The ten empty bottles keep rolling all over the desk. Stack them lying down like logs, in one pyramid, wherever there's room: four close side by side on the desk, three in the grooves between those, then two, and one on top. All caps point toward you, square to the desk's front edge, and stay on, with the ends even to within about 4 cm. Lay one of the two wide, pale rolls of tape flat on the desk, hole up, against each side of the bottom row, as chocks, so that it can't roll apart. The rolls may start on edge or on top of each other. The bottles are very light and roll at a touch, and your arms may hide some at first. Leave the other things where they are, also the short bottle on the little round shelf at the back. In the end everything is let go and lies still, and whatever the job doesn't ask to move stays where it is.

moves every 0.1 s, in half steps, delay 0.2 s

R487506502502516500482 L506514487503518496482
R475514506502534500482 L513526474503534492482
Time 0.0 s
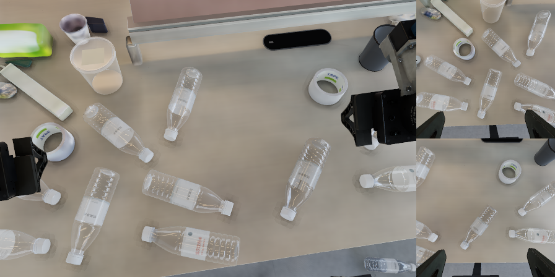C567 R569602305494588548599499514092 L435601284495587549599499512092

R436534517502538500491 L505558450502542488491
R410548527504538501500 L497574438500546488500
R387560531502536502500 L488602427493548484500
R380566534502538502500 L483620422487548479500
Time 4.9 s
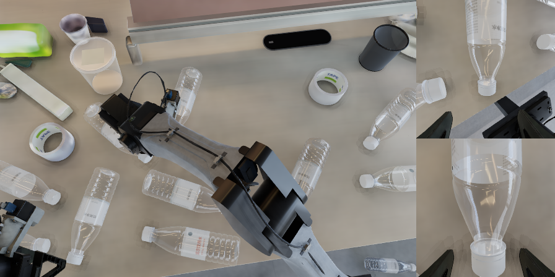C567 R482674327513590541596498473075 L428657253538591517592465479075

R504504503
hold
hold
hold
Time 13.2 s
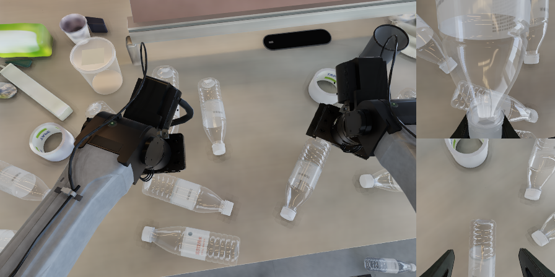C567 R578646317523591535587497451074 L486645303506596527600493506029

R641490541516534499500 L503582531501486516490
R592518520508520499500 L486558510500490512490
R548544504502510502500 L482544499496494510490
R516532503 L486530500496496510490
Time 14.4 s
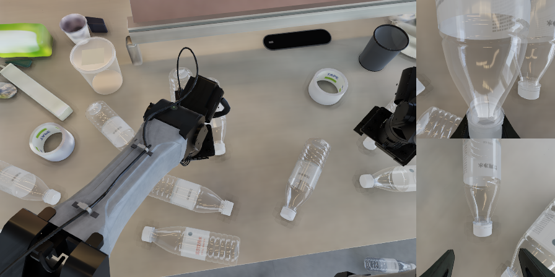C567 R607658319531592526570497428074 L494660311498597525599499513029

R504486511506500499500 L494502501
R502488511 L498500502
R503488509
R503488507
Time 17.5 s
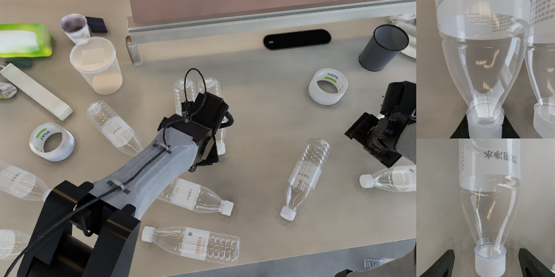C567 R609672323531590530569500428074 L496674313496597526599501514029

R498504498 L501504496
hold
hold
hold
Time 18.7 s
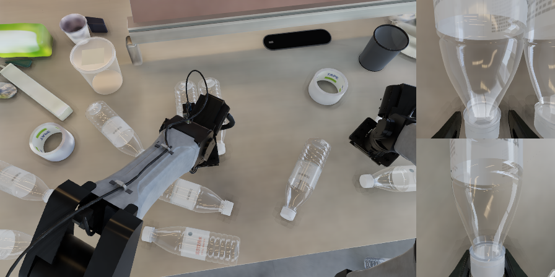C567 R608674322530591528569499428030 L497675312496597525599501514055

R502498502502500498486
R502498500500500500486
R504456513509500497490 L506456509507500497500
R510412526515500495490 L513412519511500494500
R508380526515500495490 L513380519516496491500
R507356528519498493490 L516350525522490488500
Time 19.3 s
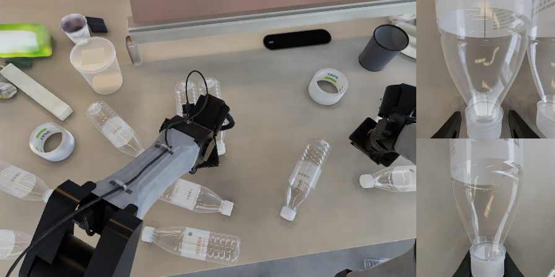C567 R608673321530591527569498428030 L496675311494597523599503514055

R460364521517482493490 L482342523522468488500
R410382517513464494490 L451346526520450489500
R362422502507450497490 L423368525518434491500
R337454492502442498490 L404384528520422491500
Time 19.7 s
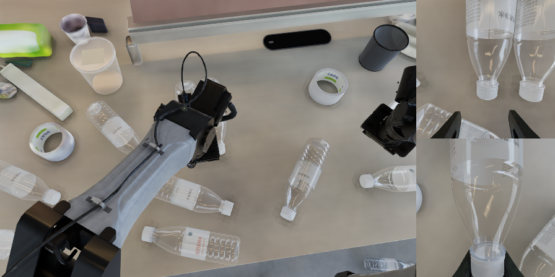C567 R604656322530590531574499432030 L495657309493597522597502522056

R330466484502440500490 L397400522517418493519
R329476478498440502490 L399410519517418493519
R331458493504440501490 L404454514515426497508
R329442502510440502490 L408494506510436500500
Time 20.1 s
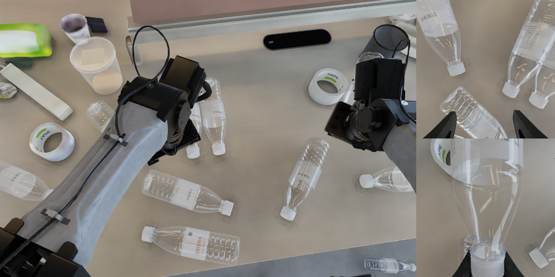C567 R575650322518590539592499461030 L480647310485597518582502557074

R326452506510440502490 L433528500506456501500
R324466508506442503490 L456550498504472503500
R343516493498448500490 L484540497502488502500
R362556486494454499490 L499530496499496504500
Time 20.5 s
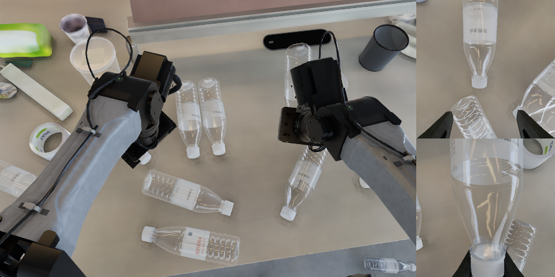C567 R550646321505590543600499490030 L470651311481597515566501575074

R411570486496470499490 L498516500
R454578482494482497490 L494510501
R492562486494496499490 L494504501
R507540493496504499490 L496502501
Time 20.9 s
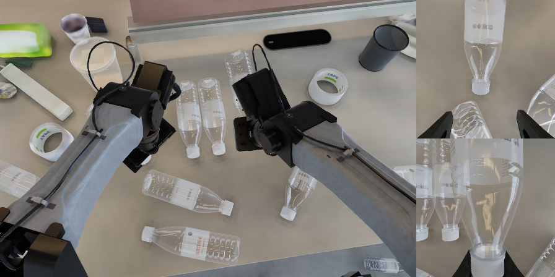C567 R529655320495590542599499514030 L470656310481597515564501577074

R505518497 L496502501
R501508496 L496502501
R501508496
R501508496
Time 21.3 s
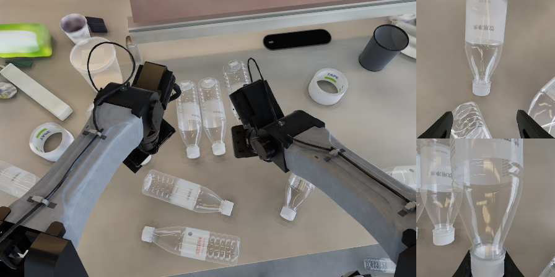C567 R529659320495591541599499514030 L469656310480597515564502577074

R501506496
R501506496
R501506496
R498504498
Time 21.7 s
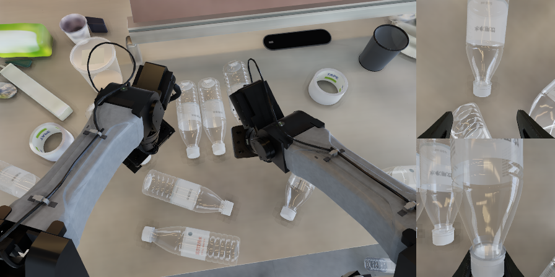C567 R529659320496591541599499514030 L469656310479597515563502577074

hold
hold
hold
hold
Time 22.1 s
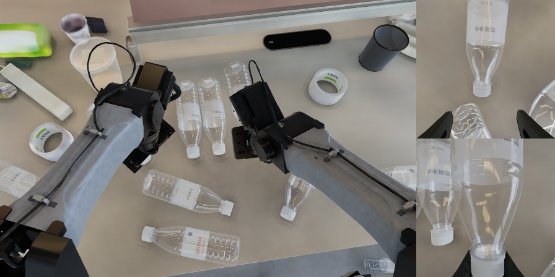C567 R529660319496591541599499513030 L469656310479597515563502577074

R498514502 L501508496498508498500
R497530504 L501516492498516498500
R496552501 L500520488496520497500
R496566499 L500514488498520498500
R496560497 L499528496501516496500
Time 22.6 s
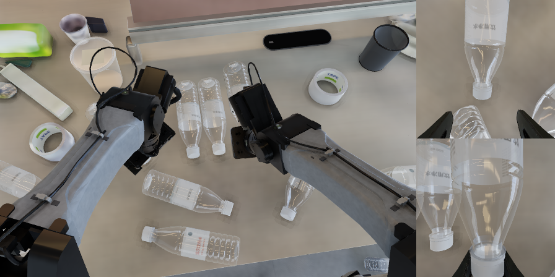C567 R529663320495591542599500512030 L469659310479597515565503576074

R497550493 L498546502503510496500
R495532495 L496554501501506496500
R495520495 L496560499497506495500
R494510497 L492548497496502497500
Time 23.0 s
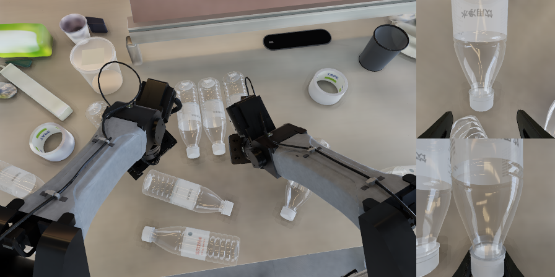C567 R529673321496591541599500512030 L469666310480596517570501572074

R496504497 L490532496
L490510500
L491502503
L492500501
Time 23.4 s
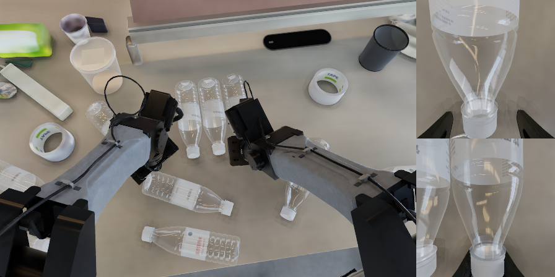C567 R528674320495591541599500512030 L469674309481597517570502571074

L492500501
L492500501
L492500501
L494500501
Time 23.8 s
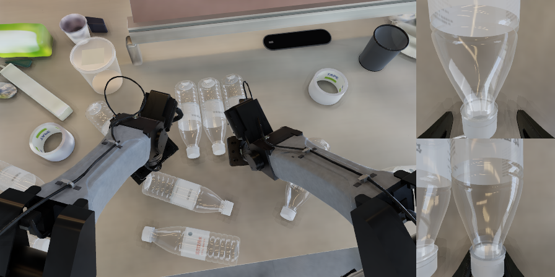C567 R528674320495591541599499512030 L469674309481597517570502571074

hold
hold
hold
hold
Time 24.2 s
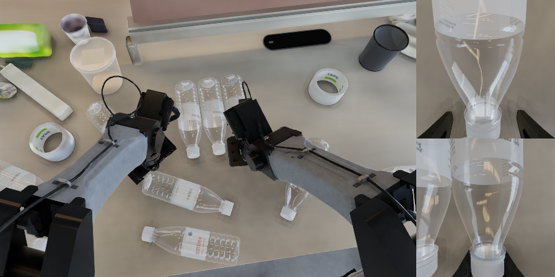C567 R528674320496591541599499512030 L468674309481597516570501571074

R500502498500498500527 L500498502500498500460
R500500498500498500527 L500498502500498502460
R500500500500498500517 L500498502500498502463
R497496504 L500498502500498502481
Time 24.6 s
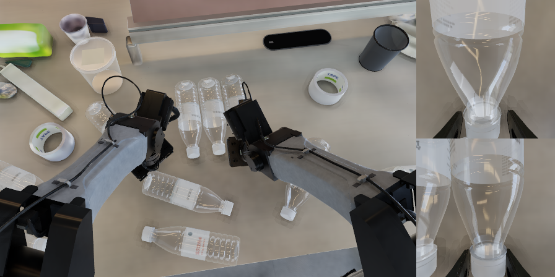C567 R528675320496591541599499512047 L468674309482597516571501571044

R497496504 L500498502500498500486
R497496504 L500498502500498500486
R497496504 L500498502502498500486
R494456509507500505500 L503456517508502499490
R489418514513500508500 L507416528514504498490
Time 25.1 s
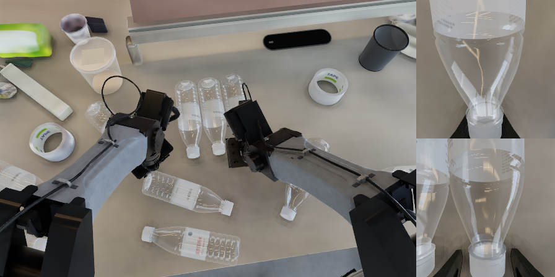C567 R528675320496591541599499513056 L468674309482597516571501571029

R486386510513496508500 L517392531517518497490
R480358511516492511500 L523378528519532497490
R491348515512478510500 L540384517516554499490
R505346519506466509500 L555398512515570497490
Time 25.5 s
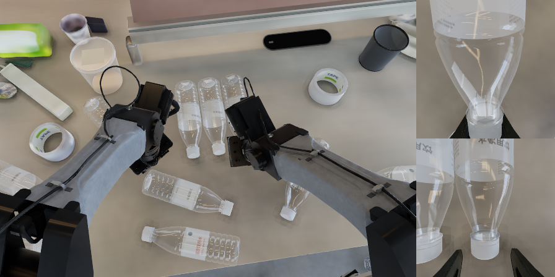C567 R528665319496591541599498514056 L468666310482597516573502568029

R547382555501458506500 L564412505513580498490
R588420587498458502500 L565418501513584498490
R616452602494456497485 L557432502513576496490
R618476600491452494485 L550444503515568497490
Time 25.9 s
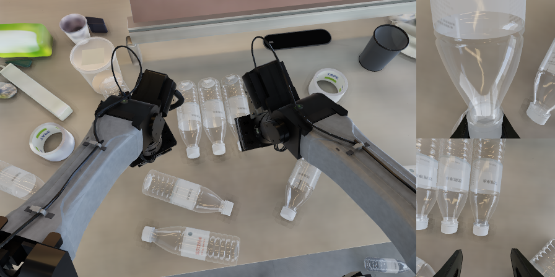C567 R534648323490592539597499525056 L473657310487597522589502546029

R617478598493450495492 L539486497509550497490
R618470600496448497500 L530524491502536498490
R618476600496452497500 L511540484496522499490
R622484601496454497500 L498540486494512499490
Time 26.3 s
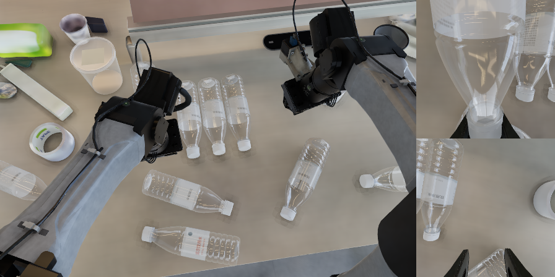C567 R559645341489596526590498543041 L478655311494596527598501518029

R608514590496464497500 L501524492496508499490
R595538584500472500500 L503518492498506500490
R557554547500480502500 L503510494498506498490
R527556519501488504500 L503508494
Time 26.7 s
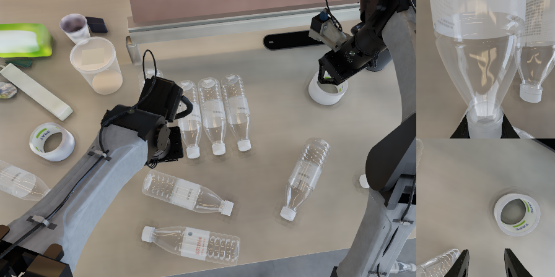C567 R577647355488597519583499556041 L478659310495597525599502515029

R499544504499492504500 L503506494
R485540493493496503500 L503506494
R487518496 L503504494
R492512497
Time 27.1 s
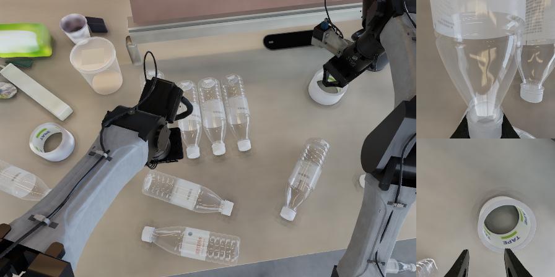C567 R583658359488598517579499561041 L478660310495597525599502513029

R492506497
R494506497 L500496500
R494506497 L500496502
R494504497 L500494502
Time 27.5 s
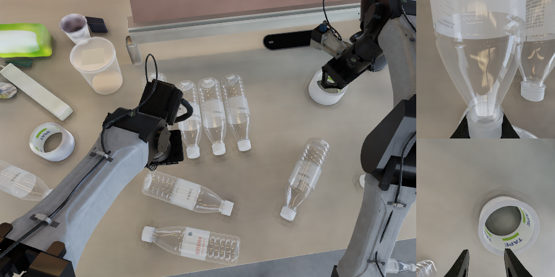C567 R582659358488598516579500561041 L479661309496597524599501512029

R494502499 L500494502
R494502499 L500494502
R496502499 L500494502
R496502499 L500494502
L500494502
L500496502
L500496502
L500496502
L502496500
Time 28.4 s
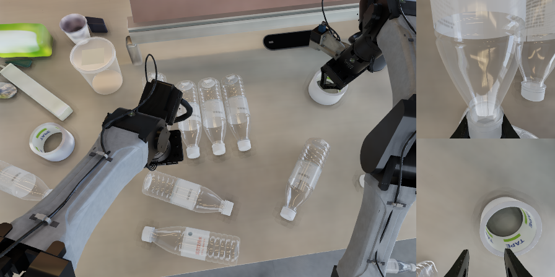C567 R582659358488598516579500561041 L478661309496597524599501512029

L502496500
L502496500
L502496500
L500496500
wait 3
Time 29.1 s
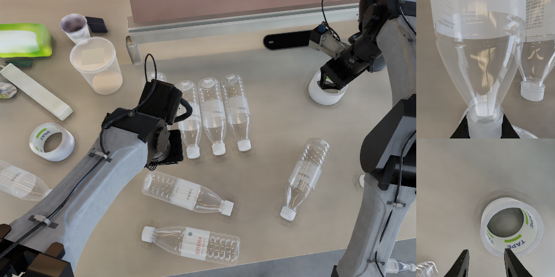C567 R582659358487598515579501561041 L478661309496597524599501512029

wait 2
R492514501 L504516503
R483530503 L505530505500502500490
R479552504 L508554501
R477560506 L509576495493504503490
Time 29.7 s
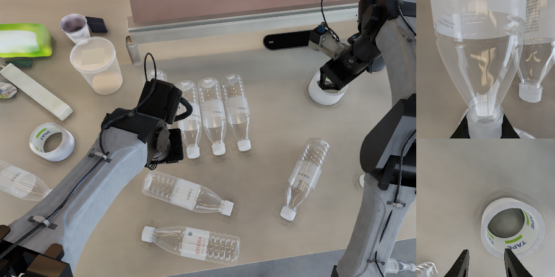C567 R581661358487598515579501561041 L479660311497596527599500512029

R485558503 L508582489489504504490
R492554501 L507586483485502505490
R506540499 L505570483487502506490
R517528497 L506554487489502504490
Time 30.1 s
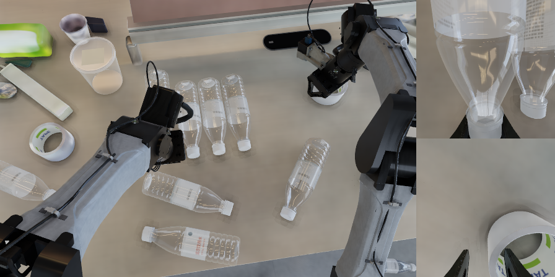C567 R577671359487598515579501562041 L479666313498595530599498512029

R516514499 L506542487489502504490
R514506502 L504538487489502504490
R512504502 L504536487489502504490
R512504502 L504536487489502504490
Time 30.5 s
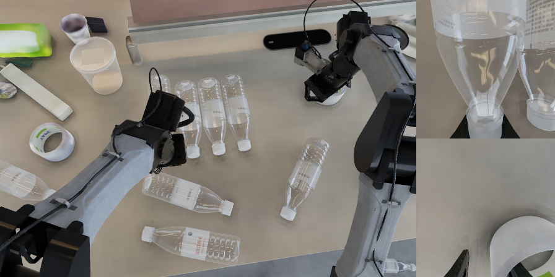C567 R577675359487598514579502562041 L480670312498596529599499512029

R512502502 L504536487489502504490
R512502502 L504534487491502505490
R510504500 L504526489493502503490
R510504500 L503514494
R508500499 L500506498
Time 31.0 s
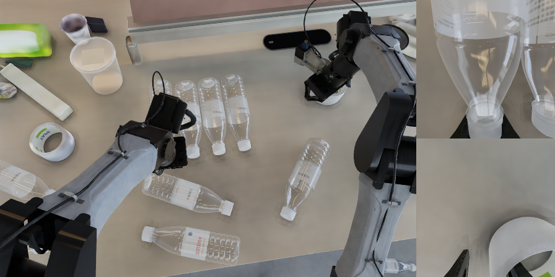C567 R577675359487598515579501562041 L480674311497597525599500511029

R506500501
hold
hold
hold
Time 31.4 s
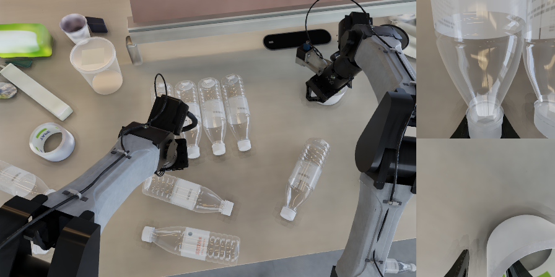C567 R578675359487598515579501562041 L480674311497597525599501510029

R502498500500500500460 L498500500500500500528
R502498500500500500460 L498502500500500500528
R500498500500500500485 L498500500500500500517
R502498500500500500486
R502498500500500500486
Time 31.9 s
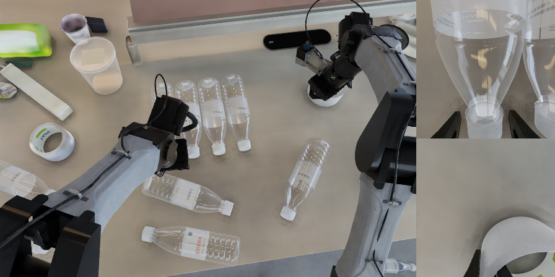C567 R578675359487598515579501562015 L480674311497597525599501510056

hold
R503464509506500499490 L502460511507500497500
R503430517511498498490 L506418521513500496500
R488392512514490498490 L509390518515502495500
R472366507520480500490 L514362525521504494500
R428386469514466502490 L502342525519516493500
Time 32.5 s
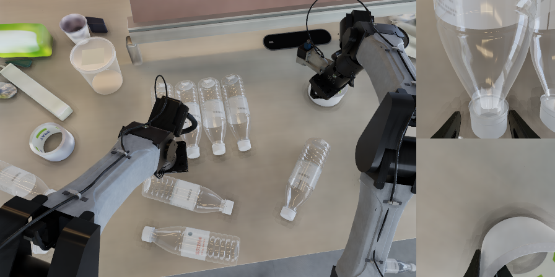C567 R578671359487598515578501562015 L480672308495598521599502510056

R390396442511454506490 L488336522515528497500
R351404421509444508490 L442362530515538497500
R335418412506440509490 L396388539517540495500
R345436414505442509490 L360438536509542497484
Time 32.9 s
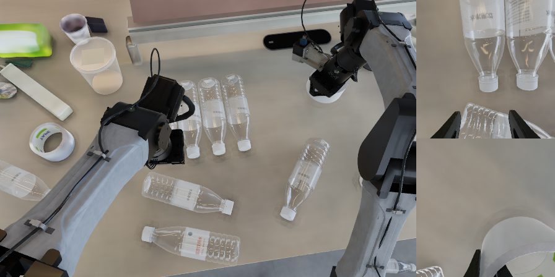C567 R570663352485598512569502573015 L478655309497597523600502503056

R358446416505448509490 L356470534502548500484
R399472442507462507490 L360478532502552500492
R429492463507474507490 L360484534502554500500
R465512482504488503490 L358488532502552498500
